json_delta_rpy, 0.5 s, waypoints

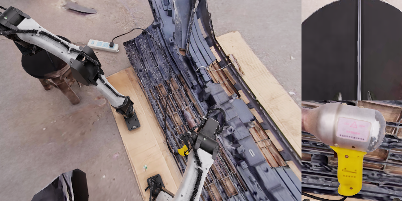R 216 -76 139, 15 3 -99, 17 -99 0, 84. L -267 561 314, -10 48 -87, 98 22 0, 27. Camera 7 -81 888, 15 35 -92, 92 -38 0

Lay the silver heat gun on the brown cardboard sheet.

{"right": {"position": {"x": -1.0, "y": -1.9, "z": -1.9}, "rotation": {"roll": -0.7, "pitch": 0.4, "yaw": -0.2}, "grip": 0.89}, "left": {"position": {"x": 6.6, "y": -3.5, "z": 14.5}, "rotation": {"roll": 2.0, "pitch": 1.0, "yaw": -1.0}, "grip": 0.30}}
